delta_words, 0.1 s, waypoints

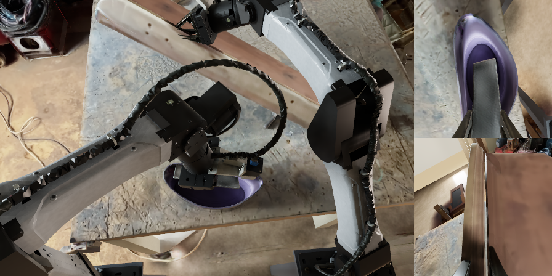R -80 465 491, -90 41 11, 25 32 91, 18. L -11 572 184, 21 98 -5, -15 -1 -99, 32. Camera 705, -3 90 43, 100 3 0

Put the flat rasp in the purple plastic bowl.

R left 2 up 30 away 4 tipaway 6 tipleft 3 close 18 L down 2 tipaway 0 close 32
